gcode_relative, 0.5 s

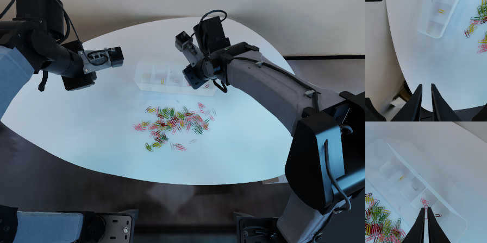R 461 -15 80, 45 31 -84, 65 -76 6, 7. L 398 264 167, 42 1 -91, -87 -29 -40, 19. Camera 94 3 612, 35 2 -94, 3 -100 -1

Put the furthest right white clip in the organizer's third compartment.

T1 G91 G1 X-18.5 Y-24.6 Z40.9 A4.2 B-3.0 C-8.2 S18.4
T2 G91 G1 X0.0 Y0.0 Z0.0 A0.0 B0.0 C0.0 S19.6
